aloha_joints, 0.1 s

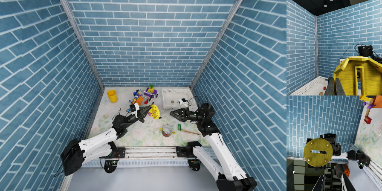R joints 7 40 41 -7 -74 75, 161 -120 339, 16 99 -3, 15 -5 -99, 29. L joints -50 56 28 53 14 -7, 184 27 378, 38 -82 42, -91 -42 0, 4. Camera -138 74 864, 65 -1 -76, -1 -100 1
[-0.867, 0.978, 0.495, 0.928, 0.253, -0.115, 0.04, 0.117, 0.692, 0.718, -0.128, -1.287, 1.310, 0.32]

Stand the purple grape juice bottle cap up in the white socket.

[-0.924, 0.878, 0.540, 0.565, 0.015, -0.172, 0.00, 0.029, 0.794, 0.820, -0.496, -1.262, 0.928, 0.33]
